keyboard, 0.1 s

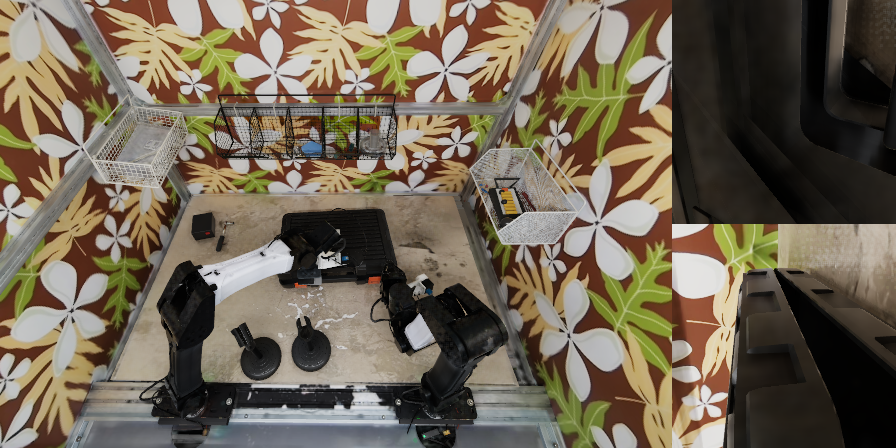R 149 798 449, -4 24 97, 1 97 -24, 39. L -89 775 461, -4 89 46, 4 46 -89, 90. Camera 889, -1 79 62, 100 2 0

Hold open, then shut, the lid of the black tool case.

R> x39 L> a4 r2 s4
